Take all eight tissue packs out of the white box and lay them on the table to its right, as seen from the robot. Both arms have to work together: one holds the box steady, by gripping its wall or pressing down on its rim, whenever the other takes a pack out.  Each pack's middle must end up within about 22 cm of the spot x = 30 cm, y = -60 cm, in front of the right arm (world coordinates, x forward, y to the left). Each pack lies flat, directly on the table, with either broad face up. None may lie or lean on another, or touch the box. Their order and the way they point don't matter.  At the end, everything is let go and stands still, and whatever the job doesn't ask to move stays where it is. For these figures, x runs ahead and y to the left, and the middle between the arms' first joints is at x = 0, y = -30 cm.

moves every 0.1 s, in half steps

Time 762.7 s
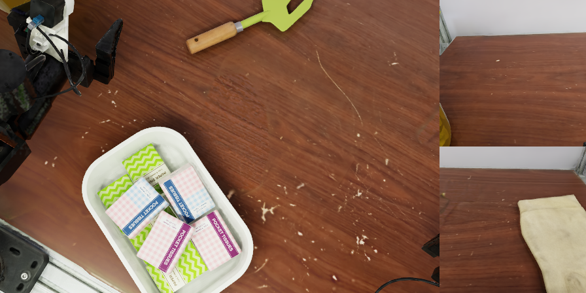C577 R592667257558528576581491442098 L453664339538522590591508459098

R475494499494500504464 L509500486487508495460
R447488499488500508464 L517498472471516491460
R426480498485500511481 L525494462462522488460
R424488491480504514500 L531498458454524485460
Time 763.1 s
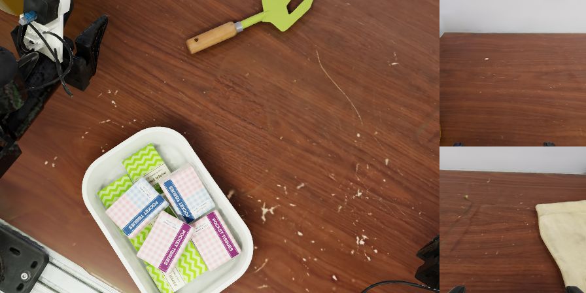C577 R582662259554530579584492446062 L455660336545526585588500453039

R431506485472508517500 L532520454445526488460
R435510484468512518500 L531534447438528489479
R434504482468512518500 L529530445438528489494
R436500478468514516500 L532520444439530486500
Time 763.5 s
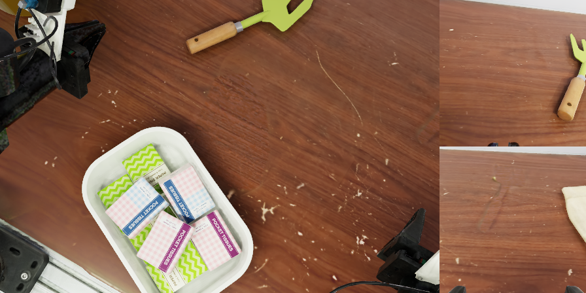C577 R568660260548543576586492450062 L459662330556543570582483445005

R438498477471514515500 L534512442442530484500
R439496475472514513500 L533506440444530483500
R439492475474516514500 L536500439444530483500
R438486477476514512500 L533494440447528482500
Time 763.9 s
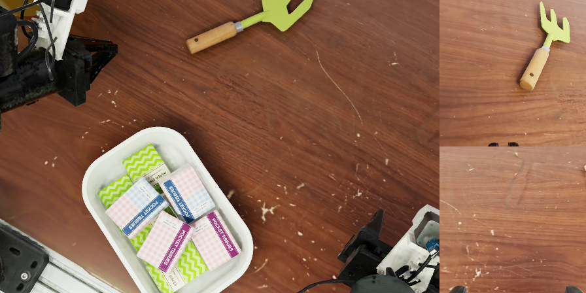C577 R554658259544556570587493451062 L464663323567555549573463442005

R438488477474514512500 L533490442448528480500
R439492475475514510500 L533492442447528482500
R436492476475514510500 L533494440445530481500
R436492476477514511500 L533488440445530481500
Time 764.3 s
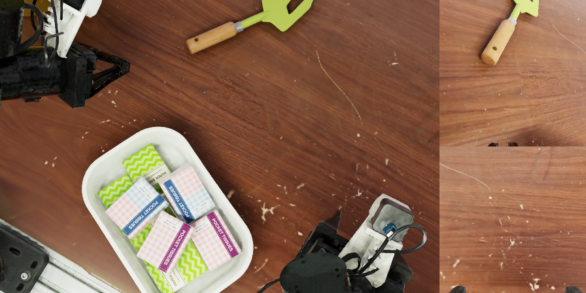C577 R542656259540566564588493452062 L468663317575559529564446445005

R436492478478514509500 L531486441448528480500
R437492480478512509500 L531482441448528480500
R435494480478512509500 L531482441448528480500
R432494481479510509500 L531480441446528478500
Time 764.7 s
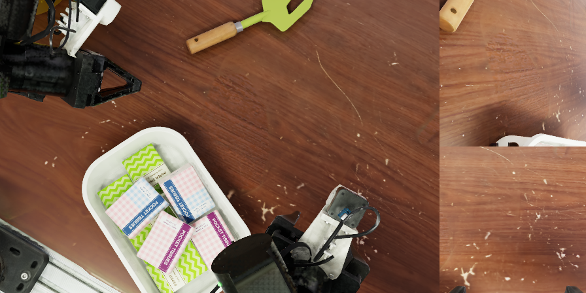C577 R528654258536576554587493451062 L473663309582557502552427455005

R429500480479508511500 L531478439446528478500
R426502481476506512500 L530474438446530478500
R424504480476506512500 L531472441448530478500
R422504481476506512500 L531470439449530477500
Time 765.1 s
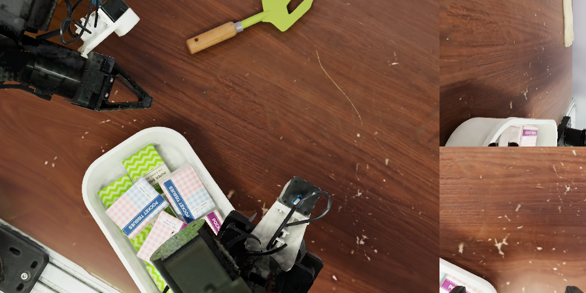C577 R514654258531583546587495451062 L477663302585549479542414470005

R422506479476504512500 L521472450463522480500
R424508480474504512500 L511474466476514485500
R424506480474504512500 L505474481487508489500
R422506479474502512500 L507476488493506491500
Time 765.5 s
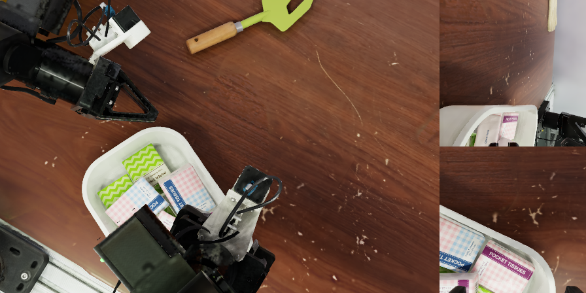C577 R500655258524590538588497452062 L478662298585542470537410478005

R448504478481502506500 L505480491495506492500
R455504479482502504500 L505482491495506492500
R460504481482502504500 L505484493496504492500
R457502484482502504500 L502492494
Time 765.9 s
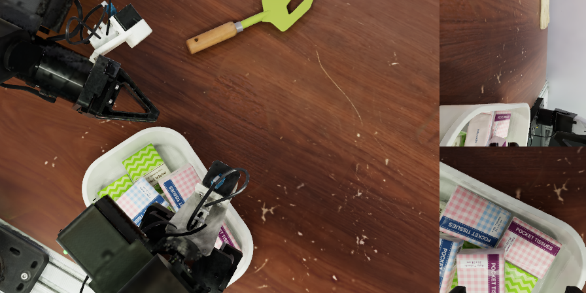C577 R491656257519593531588498452062 L479659297586539467533408478005

R470504484487502501500 L501498496
R477502483487502500500
R480502484487502500500
R478500485489500500500
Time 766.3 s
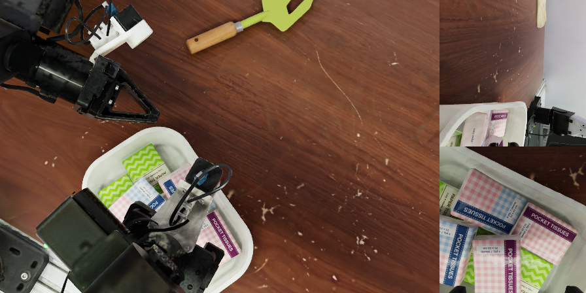C577 R486656257516595527588499452062 L479659297586538467532408479005

R480502486490500498500
R484502485490500498500
R485502488490500498500
R485502488491500496500
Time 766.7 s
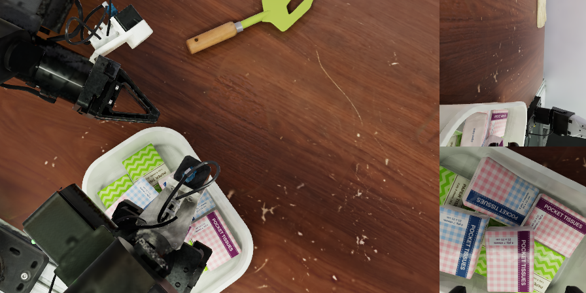C577 R482657257514596524588500452062 L479659297586538467532408479005

R485500488493500497500
R492500488493500495500
R499500487493500495500
R502500488495502496500
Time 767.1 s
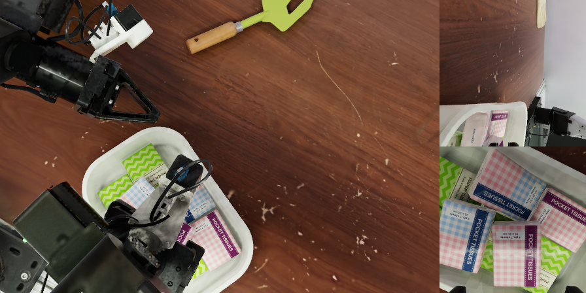C577 R480657257513596523588500452062 L479659297586538467532408479005

R504500489496502494500
R504500491496502494500
R504500491496500494500
R503500493
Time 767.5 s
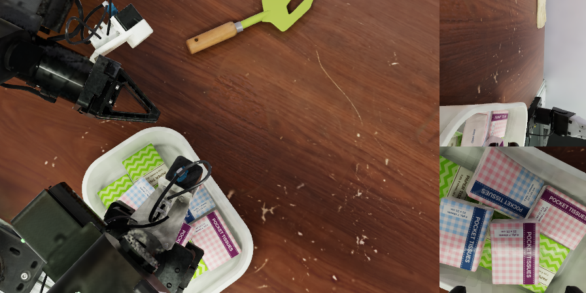C577 R480657256514597522588498452062 L479659297586538467532408478005

R504500495
R503500497
hold
hold
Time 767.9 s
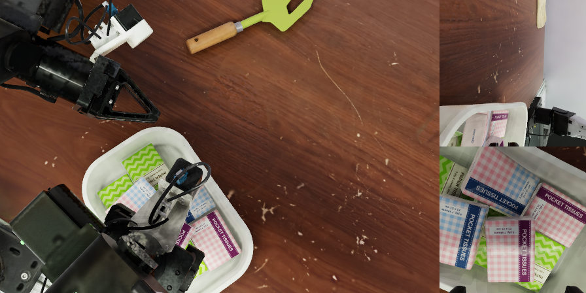C577 R481657255515597521588497452062 L479659297586538467532408478005

hold
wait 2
R497524501 L497522497
R494550498 L496544492499498502500
R493574495 L496556492
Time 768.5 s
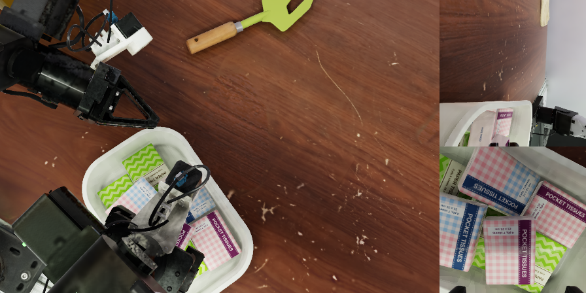C577 R481660254516597520588496452062 L478663295586538466533408481005

R493586497 L501552498
R490582503 L504538508507498498500
R491576507505500504500 L504530512508498496500
R493562508505500504500 L502526511507498498500
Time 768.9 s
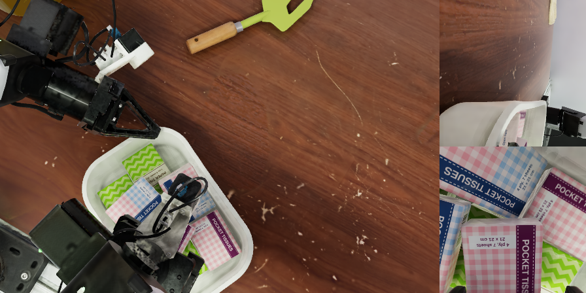C577 R481672253517597519588494452062 L478670294586537466532407481005

R493550508505500504500 L500526513507498498500
R493540508505500504500 L498526510506498502500
R497540503 L496524509504496506500
R499530502 L495524507505496508500
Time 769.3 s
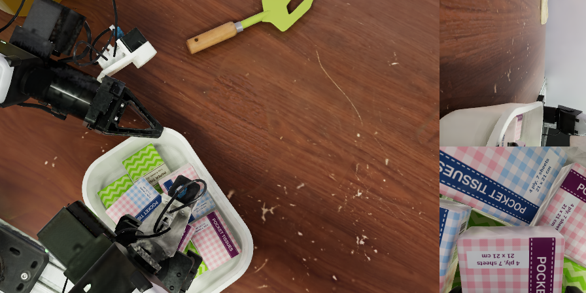C577 R480678254516597520588496452062 L479670294588533465527406480005

R500520500 L493524508505496510500
R502512501 L493524508504496512500
R503512499 L493524508504496512500
R506512496 L493524506504496512500
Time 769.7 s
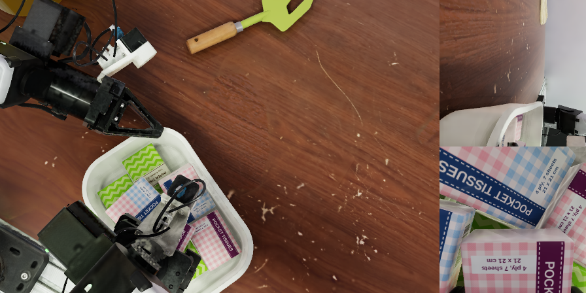C577 R479678254515597521588497452062 L479670294588533465527406480004

R508512495 L493522506504496512500
R509512493498500499468 L493522506504496512500
R505510491497498501468 L493522506504496512500
R503506493497498501484 L493522506504496512500
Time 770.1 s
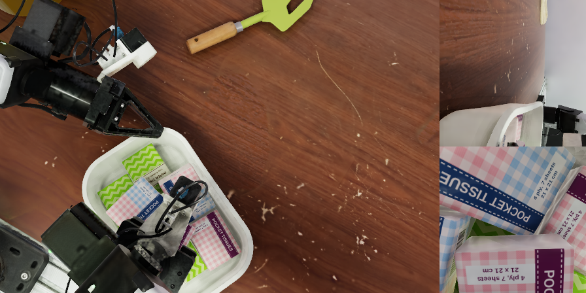C577 R480680255515596523587498451043 L479670294588533465527406480004

R503506493496498500487 L493522506504496512500
R503476493496498500487 L493522506502496511500
R504448491496498499487 L493522506502496511500
R503448493 L493522506502496511500
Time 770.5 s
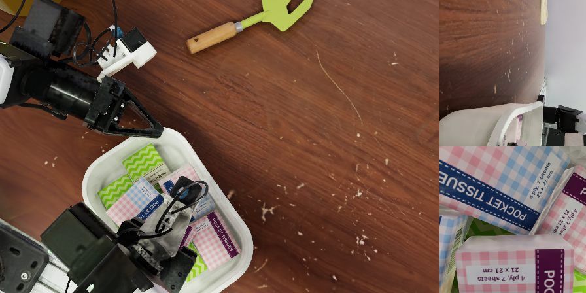C577 R480678254516596522587496451043 L479670294588533465527406480004

R507434488 L493522506502496511500
R513432483 L493522506502496511500
R515424482 L493520506502496511500
R509426488502498507490 L494520504502496511500
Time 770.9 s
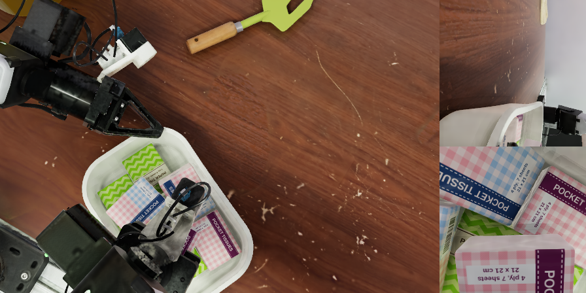C577 R482673252518596520587494452043 L479670294588533465527406480004

R507434488504498508490 L494522504502496511500
R509444486502498507490 L493522506502496511500
R510450485 L493522506502496511500
R510454485 L494522504502496511500
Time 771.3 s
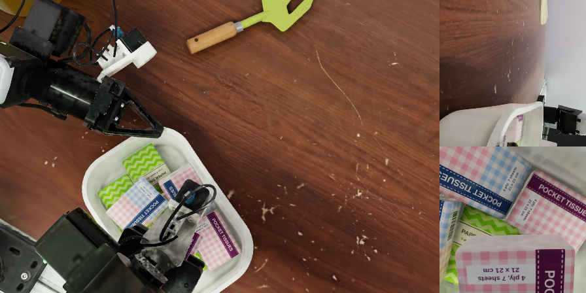C577 R483668251517596521587495452043 L479670294588533465527406480004

R510458485 L493522506502496511500
R511460483 L493522506502496511500
R511462483 L493522506502496511500
R511464483 L494522504502496511500
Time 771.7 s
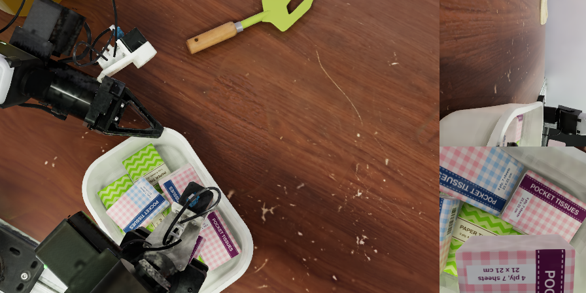C577 R484666250517596521587495452043 L479670294588533465527406480004

R508470484 L494520504502496511500
R508476486 L493520506502496511500
R505478487 L493522506502496511500
R504478489 L493522506502496511500
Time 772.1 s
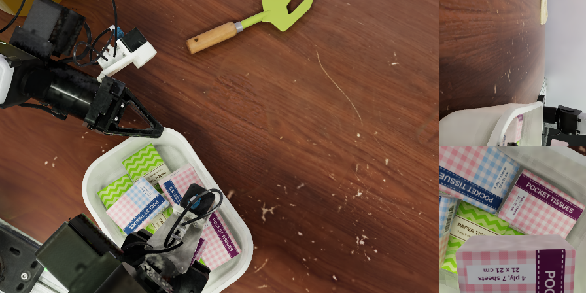C577 R485665250517596521588495452043 L479670294588533465527406480004

R504478491 L493520506502496511500
R504478491 L494522504502496511500
R503480493 L493522506502496511500
R502488494 L493522506502496511500
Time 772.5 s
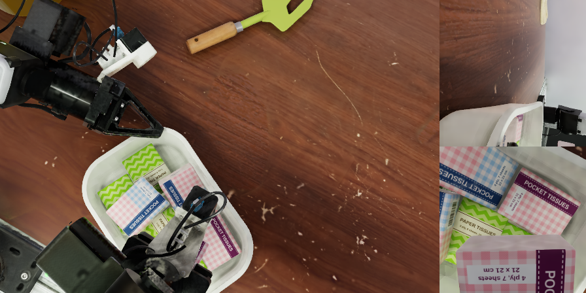C577 R485662249515596522588497452043 L479670294588533465527406480004

R501498496 L493522506502496511500
L494520504502496511500
L494520504502496511500
L493522506502496511500
L493522506502496511500
R525502512 L493520506502496511500
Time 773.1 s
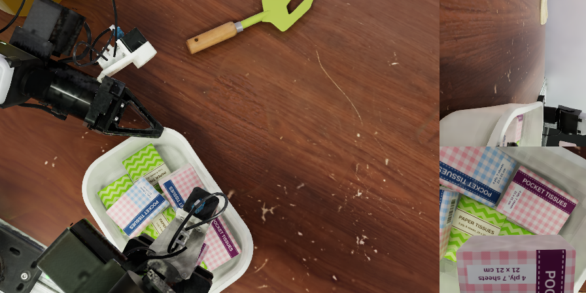C577 R485662248515597521588497452043 L479670294588533465527406480004

R554500522 L494522504502496511500
R573498532 L494520504502496511500
R582488544 L493520506502496511500
R577488546507500505490 L493522506502496511500
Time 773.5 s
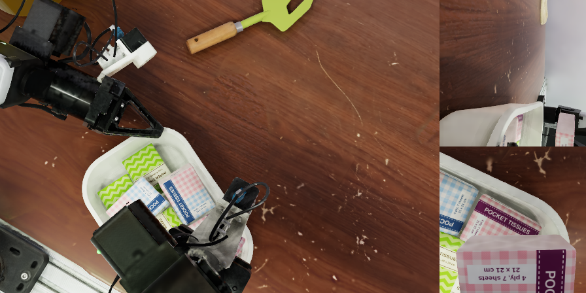C577 R498662251517597518587494451043 L479670294588533465527406480004

R573490545505496504490 L493522506502496511500
R573496545505496504490 L493520506502496511500
R573498545505496504490 L493520506502496511500
R573504545505494504490 L494520504502496511500
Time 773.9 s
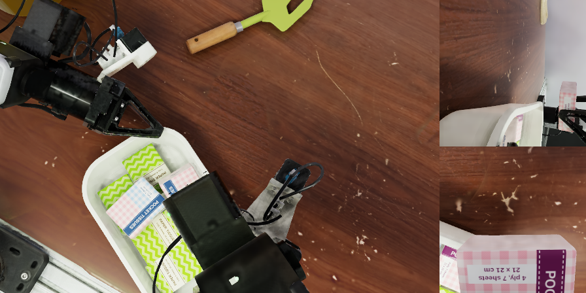C577 R512663256517597518586494450043 L479670294588533465527406480004

R570510546506494502490 L494522504502496511500
R568520547507494503490 L493522506502496511500
R566528546507494503490 L493520506502496511500
R563534547507494505490 L493520506502496511500
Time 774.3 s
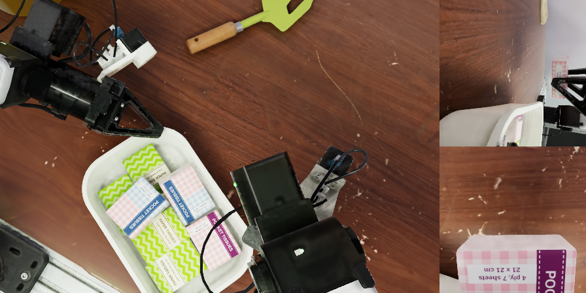C577 R525667260517597516586493450043 L479670294588533465527406480004

R562534551509494505490 L493522506502496511500
R556544551509494504490 L493522506502496511500
R551558547509494504490 L493520506502496511500
R534574541507494503490 L494520504502496511500
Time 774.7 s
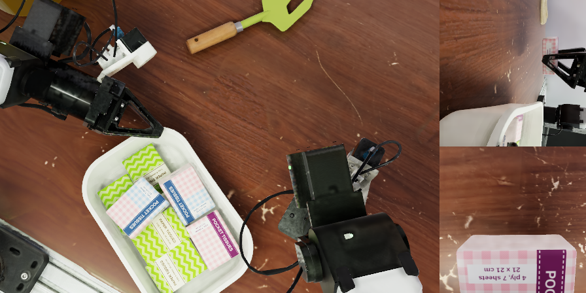C577 R535674264515597517587495450043 L479670294588533465527406480004

R521586536506496502490 L493522506502496511500
R507574533507496503490 L493520506502496511500
R501558532509498504490 L494522504502496511500
R499532532509500504490 L494520504502496511500
